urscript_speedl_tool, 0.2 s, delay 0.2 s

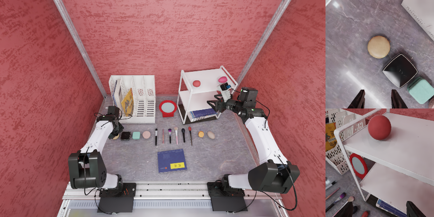R 290 550 516, -58 39 71, 77 -2 64, 64. L -306 757 409, -25 94 24, 69 0 72, 32. Camera 884, 0 78 63, 100 0 0

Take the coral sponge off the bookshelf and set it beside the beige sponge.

speedl(in_tool([0.119, 0.001, 0.069, 0.03, 0.09, -0.12]), a=5) # right
rq_move(76) # right
speedl(in_tool([0.000, 0.000, 0.000, 0.00, 0.00, 0.00]), a=5) # left
rq_move(166) # left
